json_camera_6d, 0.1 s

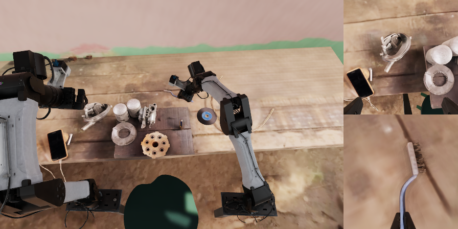R 41 -98 1046, -53 26 81, 37 -79 49, 7. L -346 -47 675, 3 5 100, 100 3 -3, 95. Camera 872, 0 -50 -86
{"right": {"position": [0.041, -0.098, 1.046], "rotation": [-0.764, -0.558, -0.323, 0.368, -0.789, 0.492], "gripper": 0.007}, "left": {"position": [-0.346, -0.047, 0.675], "rotation": [0.034, -0.998, 0.053, 0.999, 0.032, -0.030], "gripper": 0.095}}

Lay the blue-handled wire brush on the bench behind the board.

{"right": {"position": [0.042, -0.100, 1.047], "rotation": [-0.764, -0.558, -0.324, 0.371, -0.791, 0.486], "gripper": 0.000}, "left": {"position": [-0.346, -0.047, 0.675], "rotation": [0.034, -0.998, 0.053, 0.999, 0.032, -0.030], "gripper": 0.095}}
